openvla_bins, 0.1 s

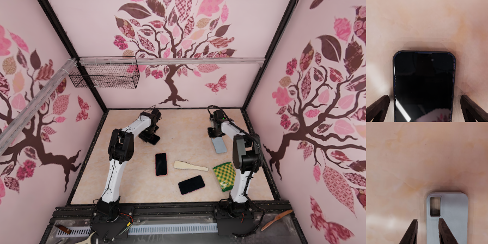R 204 87 1010, -7 32 95, 98 -14 12, 25. L -248 95 1054, -30 46 84, 49 -68 54, 92. Camera 893, 0 -64 -77

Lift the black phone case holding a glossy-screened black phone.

128 128 128 128 128 128 70 128 128 128 128 128 128 255
